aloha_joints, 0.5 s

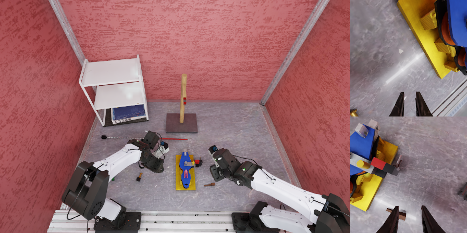R joints 43 65 37 -34 8 15, 214 -139 96, 45 21 -86, 43 -90 0, 33. L joints -27 85 50 -45 21 3, 217 129 71, -2 -39 -92, -52 -78 34, 16. Camera -116 57 901, 63 0 -77, 1 -100 1
[-0.468, 1.486, 0.881, -0.793, 0.364, 0.059, 0.18, 0.755, 1.129, 0.652, -0.586, 0.147, 0.265, 0.36]

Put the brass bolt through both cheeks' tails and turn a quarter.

[-0.365, 1.510, 0.947, -1.014, 0.123, -0.016, 0.28, 0.201, 0.906, 0.418, -0.480, -0.471, -0.463, 0.37]
